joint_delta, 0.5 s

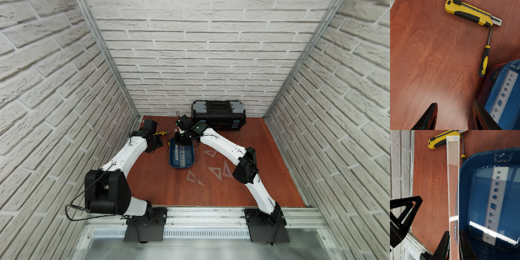R joints 50 136 136 -55 -10 47, 359 172 170, 21 55 -81, 16 -84 -52, 9. L joints -3 88 66 -46 -8 -31, 353 311 137, 38 12 -92, 49 -87 9, 47. Camera -48 65 799, 63 0 -78, 0 -100 1

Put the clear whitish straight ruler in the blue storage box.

R498498392601502512494 L500500500500500500501
